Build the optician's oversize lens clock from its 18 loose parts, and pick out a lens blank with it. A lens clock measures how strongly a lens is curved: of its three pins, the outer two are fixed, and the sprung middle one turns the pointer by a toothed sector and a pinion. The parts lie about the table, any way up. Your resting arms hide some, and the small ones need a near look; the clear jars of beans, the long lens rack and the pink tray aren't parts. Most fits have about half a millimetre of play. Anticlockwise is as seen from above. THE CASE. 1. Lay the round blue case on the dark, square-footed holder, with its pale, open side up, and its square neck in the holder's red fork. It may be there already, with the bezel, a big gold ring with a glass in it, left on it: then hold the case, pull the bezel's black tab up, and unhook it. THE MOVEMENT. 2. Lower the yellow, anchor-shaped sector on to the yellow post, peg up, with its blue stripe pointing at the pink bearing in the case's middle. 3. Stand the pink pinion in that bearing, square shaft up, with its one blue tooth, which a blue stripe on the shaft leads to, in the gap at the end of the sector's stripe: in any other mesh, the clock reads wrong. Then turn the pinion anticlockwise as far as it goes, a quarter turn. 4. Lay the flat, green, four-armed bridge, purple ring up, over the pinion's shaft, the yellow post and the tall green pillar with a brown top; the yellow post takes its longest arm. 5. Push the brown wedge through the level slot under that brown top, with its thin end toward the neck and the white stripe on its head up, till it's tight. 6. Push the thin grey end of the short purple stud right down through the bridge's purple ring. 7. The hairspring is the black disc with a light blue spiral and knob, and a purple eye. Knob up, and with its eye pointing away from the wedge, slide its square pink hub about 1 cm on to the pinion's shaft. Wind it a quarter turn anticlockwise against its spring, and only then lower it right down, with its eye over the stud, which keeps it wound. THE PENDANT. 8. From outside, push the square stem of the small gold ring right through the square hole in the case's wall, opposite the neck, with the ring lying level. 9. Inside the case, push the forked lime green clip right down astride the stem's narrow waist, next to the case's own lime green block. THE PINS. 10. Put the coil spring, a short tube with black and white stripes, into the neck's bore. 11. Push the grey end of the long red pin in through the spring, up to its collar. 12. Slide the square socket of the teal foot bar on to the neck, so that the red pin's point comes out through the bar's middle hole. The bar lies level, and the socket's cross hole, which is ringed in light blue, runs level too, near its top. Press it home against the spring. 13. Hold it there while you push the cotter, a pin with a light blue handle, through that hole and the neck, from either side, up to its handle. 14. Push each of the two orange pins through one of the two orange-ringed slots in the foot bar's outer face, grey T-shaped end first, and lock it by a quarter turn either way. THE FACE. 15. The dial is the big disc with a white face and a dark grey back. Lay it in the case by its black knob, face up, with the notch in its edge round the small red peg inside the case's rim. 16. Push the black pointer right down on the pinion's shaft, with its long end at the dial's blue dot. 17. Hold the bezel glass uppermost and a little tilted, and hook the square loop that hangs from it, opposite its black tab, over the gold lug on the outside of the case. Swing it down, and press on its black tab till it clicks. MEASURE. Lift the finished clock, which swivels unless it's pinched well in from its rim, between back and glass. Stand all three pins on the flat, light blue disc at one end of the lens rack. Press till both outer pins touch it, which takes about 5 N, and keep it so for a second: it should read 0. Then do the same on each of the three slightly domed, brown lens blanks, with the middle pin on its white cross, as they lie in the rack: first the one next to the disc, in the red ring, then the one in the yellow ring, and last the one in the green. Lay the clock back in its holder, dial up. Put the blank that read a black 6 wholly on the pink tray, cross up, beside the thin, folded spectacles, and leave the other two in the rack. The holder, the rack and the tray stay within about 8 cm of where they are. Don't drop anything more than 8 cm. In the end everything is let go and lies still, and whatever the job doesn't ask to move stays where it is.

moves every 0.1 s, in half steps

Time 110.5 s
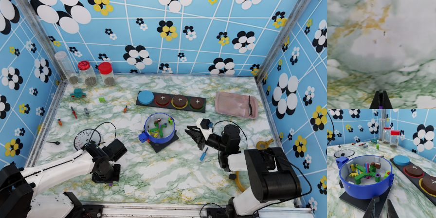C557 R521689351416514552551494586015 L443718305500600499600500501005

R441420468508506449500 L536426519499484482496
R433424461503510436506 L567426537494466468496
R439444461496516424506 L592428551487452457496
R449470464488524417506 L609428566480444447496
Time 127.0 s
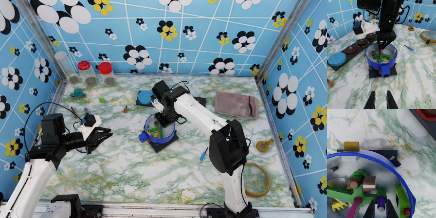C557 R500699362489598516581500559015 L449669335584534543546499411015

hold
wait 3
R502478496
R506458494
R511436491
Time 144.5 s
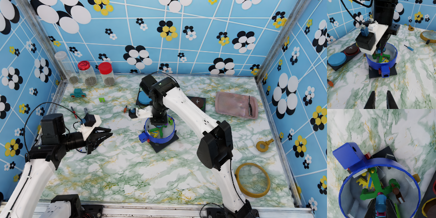C557 R489691357485599504488495599013 L449669335584534543546499411015

R507528491490448497490
R507528491488448497490
R507530491488448495490
R507530491488448495490
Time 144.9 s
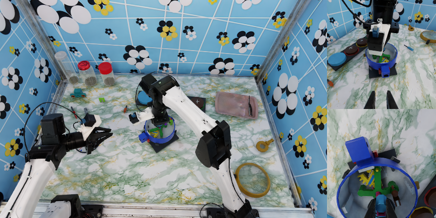C557 R488690357485599501465494593013 L449669335584534543546499411015

R511532489488448495490
R511530487488452495490
R511530489488458495490
R509530491488470495490
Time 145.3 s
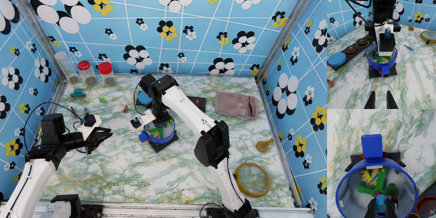C557 R489690356486599499446494584013 L449669335584534543546499411015

R510530493486480495490
R510530493486490495490
R508530493486494495490
R510530493486496495490
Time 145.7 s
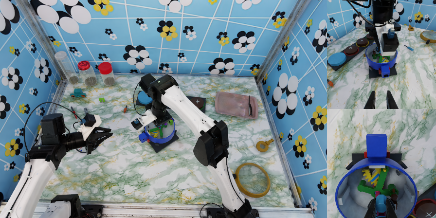C557 R489691356487599498441494581013 L449669335584534543546499411015

R510530493486496495490
R508528495488498497490
R508522493490500497490
R506522494492500495490
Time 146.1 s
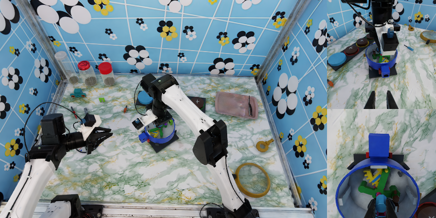C557 R489691356486599494440496580013 L449669335584534543546499411015

R506522496494500494490
R506522496496500494490
R506522496496500494490
R506522496496500494490
R506522496496500494490
R506522496496500494490
R506522496496502494490
R506522496496502494490
R506512496498502496490
R504502498
R504496498500500498490
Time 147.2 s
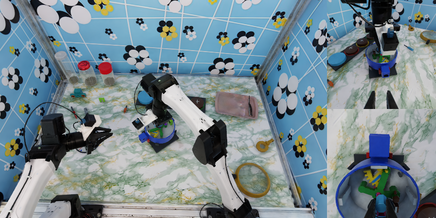C557 R489691356486599494440496580013 L449669335584534543546499411015

R502488500500500500490
R502488500
R502488500
R504490498502518500490
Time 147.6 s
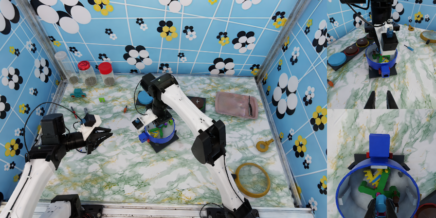C557 R489691356487599493440497580013 L449669335584534543546499411015

R506490500500532500490
R504490504500556500490
R501490508498574498490
R501490508498588498490
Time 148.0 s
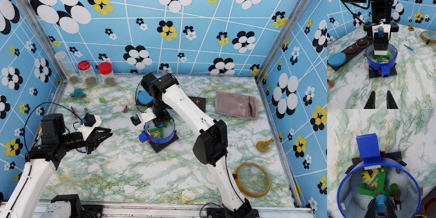C557 R489691357485599495459499591013 L449669335584534543546499411015

R503490510496594496490
R503490510498598496490
R505490510498598494490
R505490514500598494490
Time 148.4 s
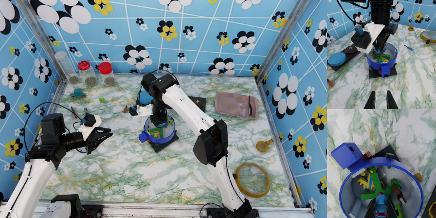C557 R489691358486599498501502600013 L449669335584534543546499411015

R505490512502600494490
R505490514504600494490
R503486516506600496490
R503484516508594495490
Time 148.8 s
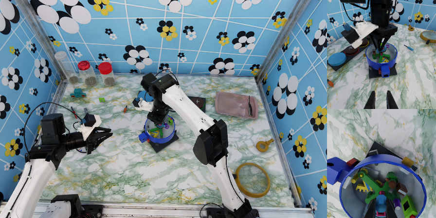C557 R490692359488599500540505592013 L449669335584534543546499411015

R503484514508590495490
R503484512510574495490
R503484510510560497490
R501484508510540497490
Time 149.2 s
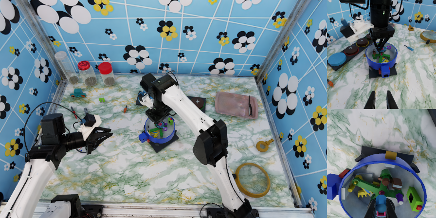C557 R491692360491600503572504570013 L449669335584534543546499411015

R498484506510524497490
R498482506512514497490
R496482504512508497490
R496482504512506499490
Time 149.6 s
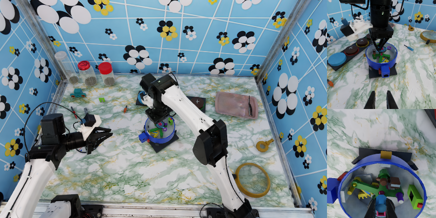C557 R492692361492600504576504565013 L449669335584534543546499411015

R496482504510504499490
R498482504510502499490
R498478504508502501490
R498478504506502504490
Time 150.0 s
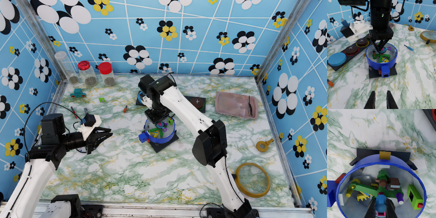C557 R492693361495600505577500564013 L449669335584534543546499411015

R498478504506500504490
R498478504506500506490
R496480504506500506490
R496482502504500504490
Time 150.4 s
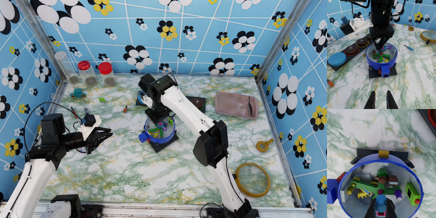C557 R492691361494600508577500563013 L449669335584534543546499411015

R496494502
R496504502
R496506502
R496506502
R496506502
R496506502
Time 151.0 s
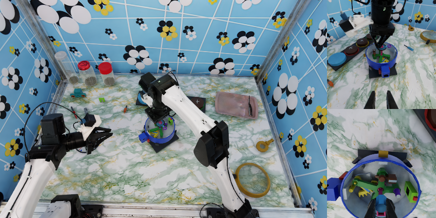C557 R492689361493599509577500563013 L449669335584534543546499411015

R498508500
R498510500
R500512498
R500512498
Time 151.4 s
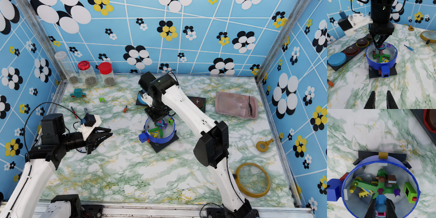C557 R491689361493599510577500563013 L449669335584534543546499411015

R500512498
R500508498
R500506498
hold
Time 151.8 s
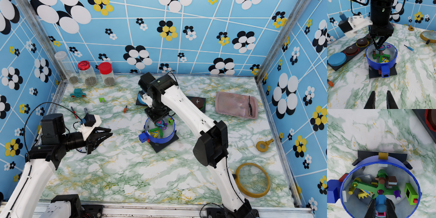C557 R491690361493599509577500563013 L449669335584534543546499411015

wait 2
R500506498
R500508496
R500508498
hold
R496494502
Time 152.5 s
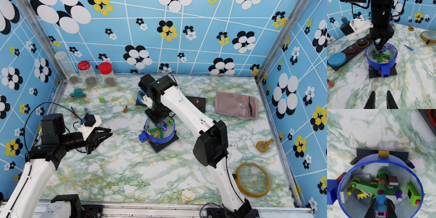C557 R492692361495600507577500563013 L449669335584534543546499411015

R498494502
R498494500
R498494500
R498494500
R500494500
R500494500
R500494500
R500494500
R500494500
R500494500
R500498500502502502490
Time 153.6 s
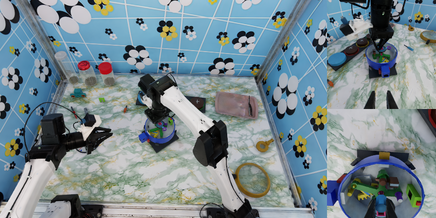C557 R491692361494600508577500563013 L449669335584534543546499411015

R500502500
R500504500
R498500502
R498498502504502504490
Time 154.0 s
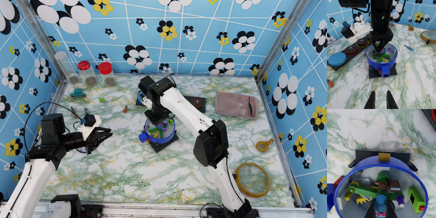C557 R491695361495600507578500563013 L449669335584534543546499411015

R498502502
hold
R498496502
R498490502
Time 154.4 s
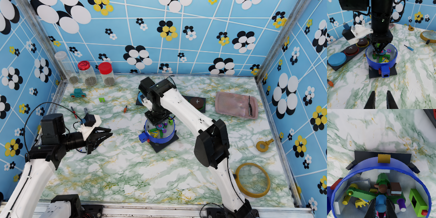C557 R491696361494600507578500562013 L449669335584534543546499411015

R500488500
R500486500
R500486500
R500488500
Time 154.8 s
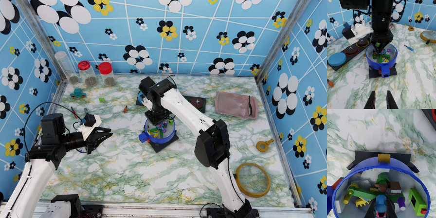C557 R491695361494599508578500562013 L449669335584534543546499411015

R500494500
hold
hold
hold
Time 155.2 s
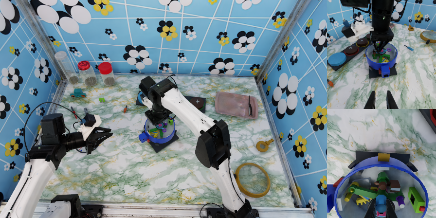C557 R491694361493599509578500562013 L449669335584534543546499411015

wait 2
R498502498500486500490
R498502498500474500490
R496500496500462500490
R496498496498454502490
R496498494498448502490
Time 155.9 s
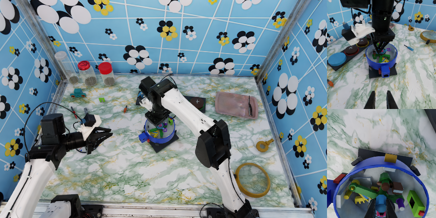C557 R491695360492599508568500573013 L449669335584534543546499411015

R496498494498446502490
R496498496500446504490
R496498496498446504490
R498498496498444504490
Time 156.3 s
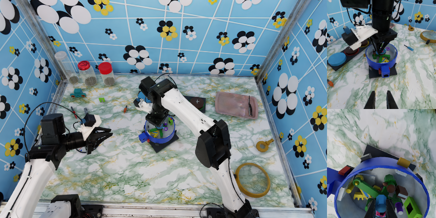C557 R490695360490599506549500587013 L449669335584534543546499411015

R500498494498444504490
R498498494498444506490
R497498492498446506490
R497498492498446506490
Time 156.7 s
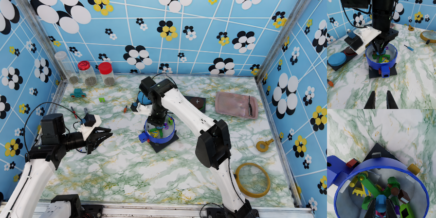C557 R489695359489599504526499597013 L449669335584534543546499411015

R499498492496446506490
R499496492498444506490
R499496492498446506490
R499496492498446506490
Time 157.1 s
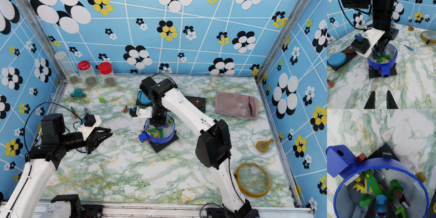C557 R489695358488599502502498600013 L449669335584534543546499411015

R501496492498446506490
R501496492498444506490
R501496492498444506490
R501496492498446506490
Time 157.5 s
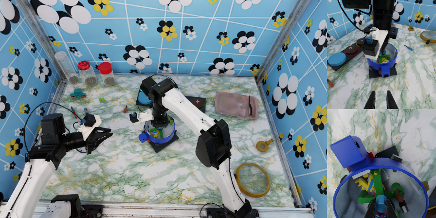C557 R489695357487599500477497597013 L449669335584534543546499411015

R501496492498446506490
R503496492498446506490
R503496492498446506490
R504496494498450506490
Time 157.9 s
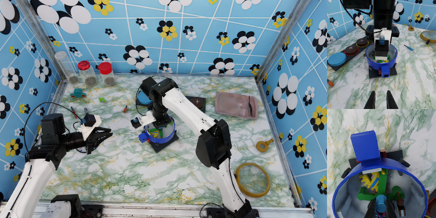C557 R490695356487599498455496589013 L449669335584534543546499411015

R504496494498456506490
R502496496498468506490
R502496496496480504490
R502496498496488504490
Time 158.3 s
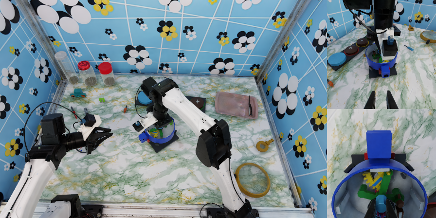C557 R490695356487599497443495582013 L449669335584534543546499411015

R502496498496492504490
R502496498494496504490
R502496498494496504490
R500496498496498504490
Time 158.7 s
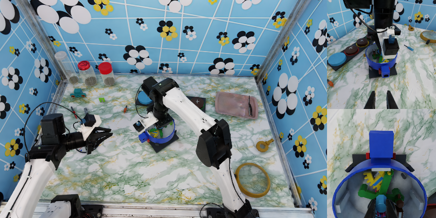C557 R490694355486599496441495581013 L449669335584534543546499411015

hold
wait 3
R500504500
R500508500498500498490
R502512500496500496490
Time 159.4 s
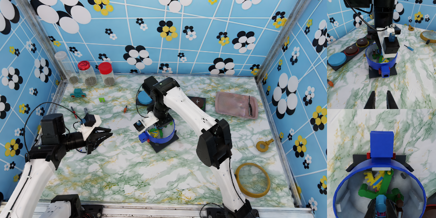C557 R490694355485599495441495580013 L449669335584534543546499411015

R502514502496500496490
R502524502496500494490
R502538500496500494490
R502540502496500494490
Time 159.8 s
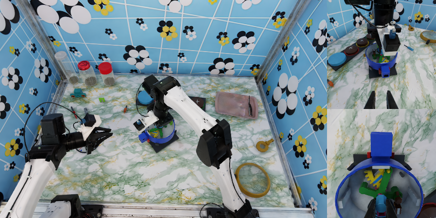C557 R490693355484599495441494580013 L449669335584534543546499411015

R502544502496500494490
R502546502496502494490
R502546502496502494490
R502540502496502494490
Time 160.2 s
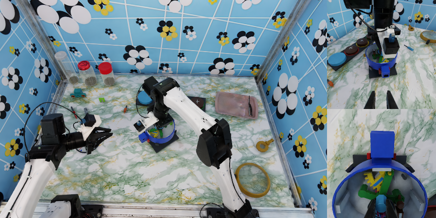C557 R490695355485599495440495580013 L449669335584534543546499411015

R502536502496502494490
R502534502496502494490
R502532502
R502532502498502494490
R502532502
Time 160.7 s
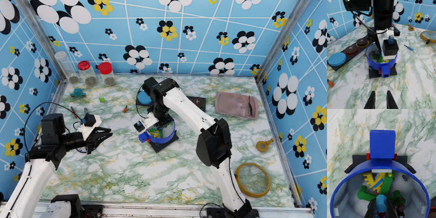C557 R490697355485599494440496580013 L449669335584534543546499411015

R502526502
R500514502
hold
hold
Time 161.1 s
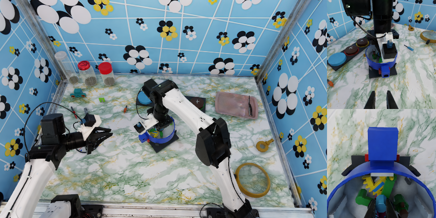C557 R490699355486599493441497581013 L449669335584534543546499411015

R502502502
R502502502
R502502502
R502502502
R502502502
R502502502
R502502502
hold
R502502502500500500514
